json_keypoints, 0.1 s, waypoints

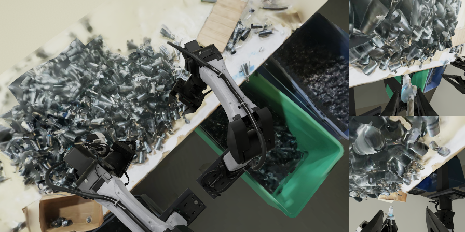R 279 -129 144, 3 61 -79, -95 -24 -22, 54. L 282 68 165, 16 -58 -80, 20 -77 60, 24. Camera 135 20 993, 15 -14 -98, -69 -72 0
{"right": {"points": [275.7, -201.3, 239.3, 314.0, -119.6, 151.9, 243.9, -137.5, 135.9]}, "left": {"points": [262.2, 137.6, 261.0, 286.2, 51.0, 178.5, 277.7, 84.7, 152.2]}}

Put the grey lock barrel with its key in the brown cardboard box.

{"right": {"points": [274.0, -241.8, 238.0, 312.0, -165.8, 145.3, 242.2, -188.2, 128.8]}, "left": {"points": [258.0, 174.5, 274.8, 288.5, 104.8, 180.2, 280.8, 135.6, 162.1]}}
